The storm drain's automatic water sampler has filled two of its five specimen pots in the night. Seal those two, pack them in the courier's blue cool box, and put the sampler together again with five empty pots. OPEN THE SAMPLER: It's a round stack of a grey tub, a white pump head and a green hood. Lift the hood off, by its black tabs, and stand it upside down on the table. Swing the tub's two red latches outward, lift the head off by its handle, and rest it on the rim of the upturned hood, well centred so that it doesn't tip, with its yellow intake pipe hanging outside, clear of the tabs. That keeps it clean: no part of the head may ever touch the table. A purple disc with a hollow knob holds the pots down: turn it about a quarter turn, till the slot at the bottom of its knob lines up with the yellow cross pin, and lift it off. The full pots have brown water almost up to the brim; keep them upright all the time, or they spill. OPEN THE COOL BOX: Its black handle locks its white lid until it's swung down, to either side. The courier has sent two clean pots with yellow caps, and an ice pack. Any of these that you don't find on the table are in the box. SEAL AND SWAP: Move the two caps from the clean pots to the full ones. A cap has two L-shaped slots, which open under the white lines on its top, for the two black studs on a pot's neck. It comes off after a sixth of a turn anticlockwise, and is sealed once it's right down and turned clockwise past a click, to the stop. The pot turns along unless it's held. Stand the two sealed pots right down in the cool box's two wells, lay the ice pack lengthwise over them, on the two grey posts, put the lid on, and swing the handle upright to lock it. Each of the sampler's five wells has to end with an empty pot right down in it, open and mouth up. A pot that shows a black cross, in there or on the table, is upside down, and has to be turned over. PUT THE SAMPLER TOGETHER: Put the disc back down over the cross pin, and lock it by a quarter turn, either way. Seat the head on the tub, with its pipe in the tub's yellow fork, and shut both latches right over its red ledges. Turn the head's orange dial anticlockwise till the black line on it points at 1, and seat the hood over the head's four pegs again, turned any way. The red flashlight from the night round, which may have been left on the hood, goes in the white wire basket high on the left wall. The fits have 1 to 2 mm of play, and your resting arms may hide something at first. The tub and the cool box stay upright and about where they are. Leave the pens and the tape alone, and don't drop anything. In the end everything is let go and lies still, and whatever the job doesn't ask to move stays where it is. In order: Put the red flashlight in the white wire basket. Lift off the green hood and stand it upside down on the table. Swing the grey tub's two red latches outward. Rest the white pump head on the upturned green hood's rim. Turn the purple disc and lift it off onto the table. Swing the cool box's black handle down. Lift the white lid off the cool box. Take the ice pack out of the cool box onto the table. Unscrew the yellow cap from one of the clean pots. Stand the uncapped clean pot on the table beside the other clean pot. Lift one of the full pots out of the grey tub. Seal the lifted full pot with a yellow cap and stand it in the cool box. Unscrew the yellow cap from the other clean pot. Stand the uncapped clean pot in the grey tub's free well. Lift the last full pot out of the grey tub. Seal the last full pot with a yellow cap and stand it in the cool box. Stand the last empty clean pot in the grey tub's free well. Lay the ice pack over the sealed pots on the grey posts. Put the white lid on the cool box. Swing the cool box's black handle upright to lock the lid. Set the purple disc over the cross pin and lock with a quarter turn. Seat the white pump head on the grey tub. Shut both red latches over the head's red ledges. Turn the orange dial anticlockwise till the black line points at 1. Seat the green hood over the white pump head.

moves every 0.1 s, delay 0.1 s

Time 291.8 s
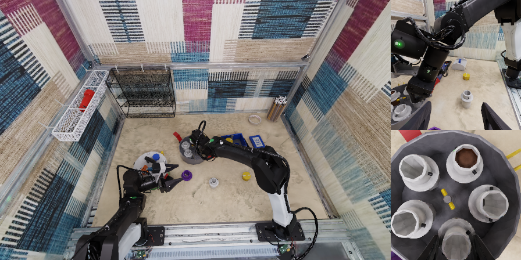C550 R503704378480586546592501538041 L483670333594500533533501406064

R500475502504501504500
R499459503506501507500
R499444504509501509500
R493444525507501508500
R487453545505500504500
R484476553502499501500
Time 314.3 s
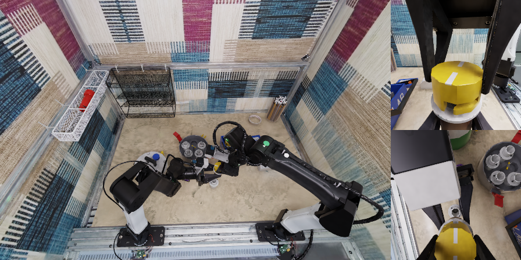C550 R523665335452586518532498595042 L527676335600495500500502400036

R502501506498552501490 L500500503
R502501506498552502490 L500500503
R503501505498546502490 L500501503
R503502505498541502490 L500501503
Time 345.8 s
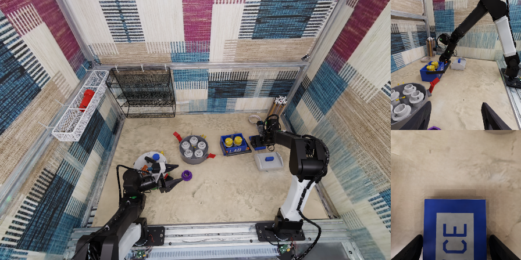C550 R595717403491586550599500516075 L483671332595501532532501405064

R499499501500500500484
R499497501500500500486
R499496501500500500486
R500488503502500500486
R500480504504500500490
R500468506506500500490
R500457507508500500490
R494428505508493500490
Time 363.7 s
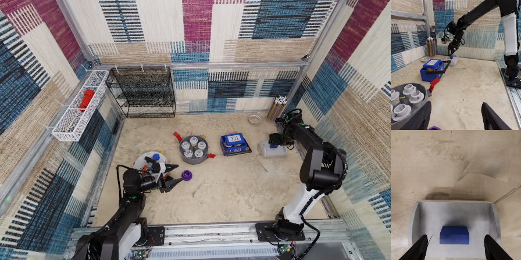C550 R613701392499591542600499505068 L483671332595501532532501405064

R499523494493501501500
R499519494494501501500
R499512495496501500500
R499508496497501500500
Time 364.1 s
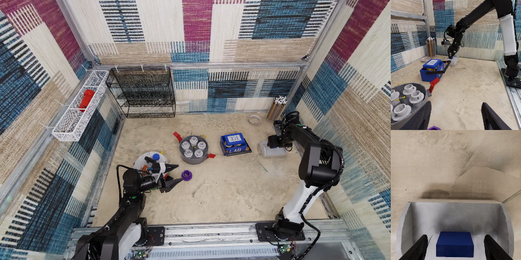C550 R613707391498593537600500505068 L483671332595501532532501405064

R500506496497501500489
R500505496498501500489
R500504496498501500494
R500503496
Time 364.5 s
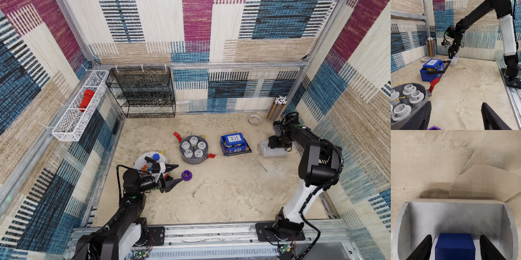C550 R613708391498593537600501505058 L483671332595501532532501405064

R500503496
R500503496
R500502496498501500484
R500502497498501500484
R500502496498501500476
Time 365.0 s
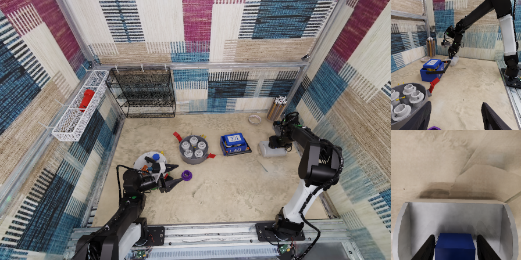C550 R613708391498593536600501505046 L483671332595501532532501405064

R500501497499501500483
R500500497499501500486
R500499497499501500486
R500491498501500499486
R500484499503500499490
R500473501505500498490
R500463502507501498490
R484443503508499498490
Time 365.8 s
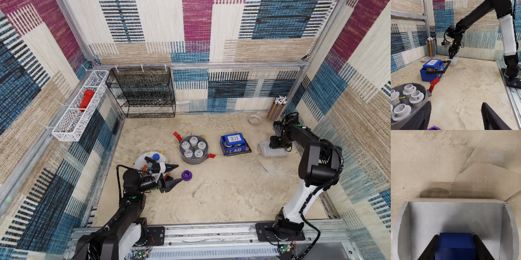C550 R613708390498594535600501504040 L483671332595501532532501405064

R469424507509498499490
R453409512510497499490
R444403513510496500490
R442412506508497501490
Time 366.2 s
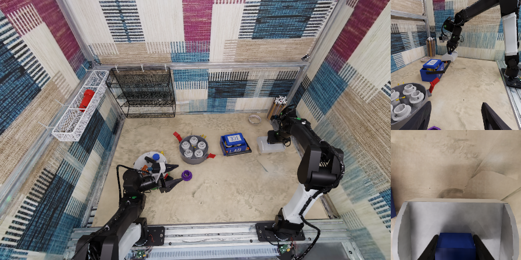C550 R604693391498593537600499507040 L483671332595501532532501405064

R443423499505498501490
R441445495503499502490
R437461496502499502490
R432488499502499502490
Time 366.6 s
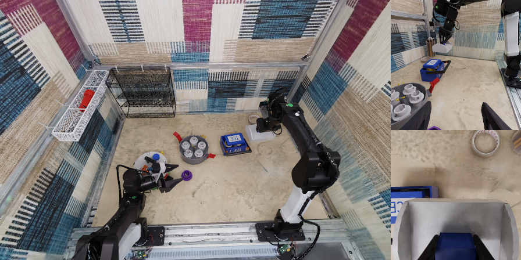C550 R583673394494591541599500513040 L483671332595501532532501405064

R429506503502499502490
R440515507502500502490
R453515511504501502490
R474511513506502502490
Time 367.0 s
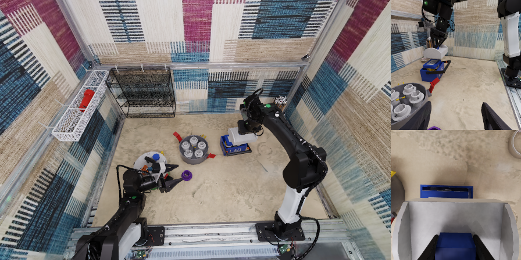C550 R560676391491593537598502519040 L483671332595501532532501405064

R487508514507503501490
R495504514508503501490
R497502514508502501490
R496499512508501502490
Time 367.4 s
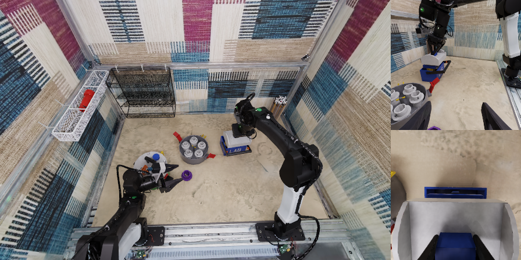C550 R556683392492593536599502517040 L483671332595501532532501405064

R496495512508500502490
R496493510507500502490
R497493507505500501490
R497493505505500501490
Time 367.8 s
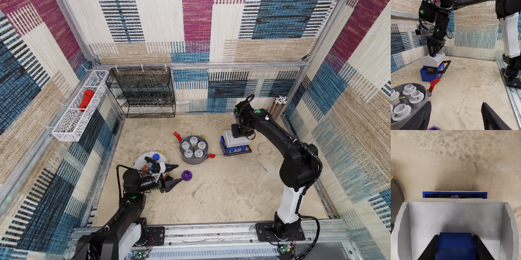C550 R556684393492592539599502516040 L482671332595501532532501405064

R497493505504500501490
R497493505504499501490
R497493504504499501490
R497493504504499501490
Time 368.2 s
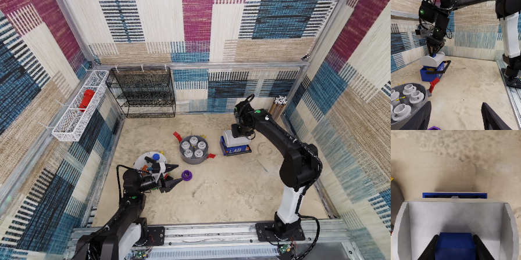C550 R556684394492592540599502516040 L482671332595501532532501405064

R498493503503499501490
R498493501
R498493500
R498493500
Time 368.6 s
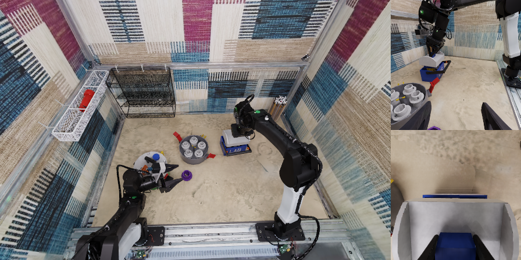C550 R555684395492591541599502516040 L482671332595501532532501405064

R498493500
R499493500
R499493500
R500494501
R500496501
R500498501
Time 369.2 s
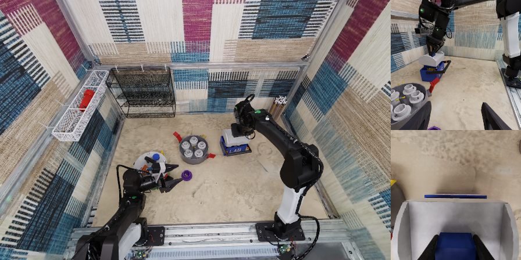C550 R555683394491591542599502516040 L482671332595501532532501405064

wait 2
R499499501
R499500502500500499490
R498501502500500498490
R497502503499500497490
R498503502
R500505502498500497490
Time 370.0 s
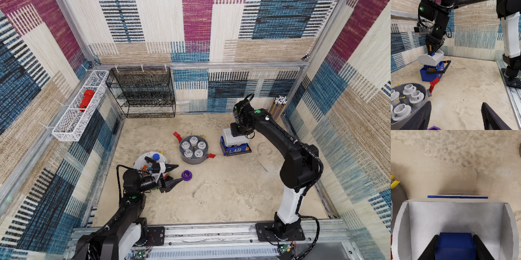C550 R554681395491590543598502517040 L482671332595501532532501405064

R503510500497501497490
R504512499497501497490
R504512500497501497490
R504512500497501497490
R503512500497501497490
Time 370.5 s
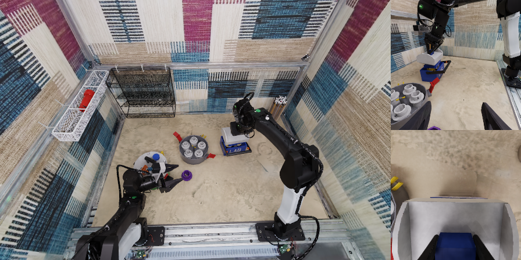C550 R554680395491589544598502518040 L482671332595501532532501405064

R502512500497501498490
R501510500497500498490
R501506499
hold
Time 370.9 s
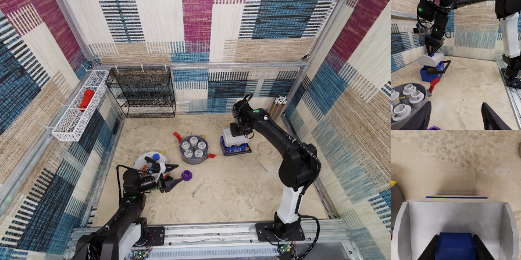C550 R554683395493591542599500517040 L482671332595501532532501405064

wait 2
R500505500499500500490
R500510500497500499490
R500515500496500499490
R500521500495500498490
R500524500495500498490
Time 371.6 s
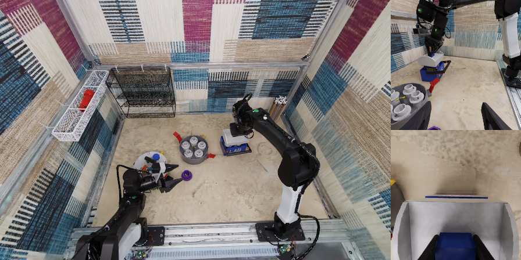C550 R554683395493591541599500517040 L482671332595501532532501405064

R500528500494500498490
R500530501493500497490
R500531502492500496490
R500531502493500496490
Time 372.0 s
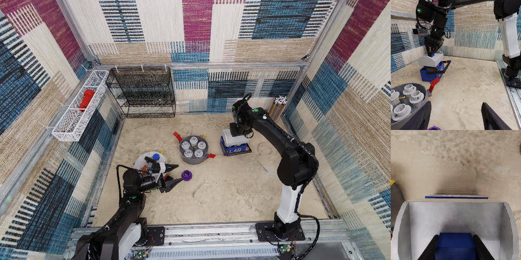C550 R554683396494592540599499517040 L482671332595501532532501405064

R501530500494500497490
R501529500494500497490
R501529499494501497490
R501529499494501497490
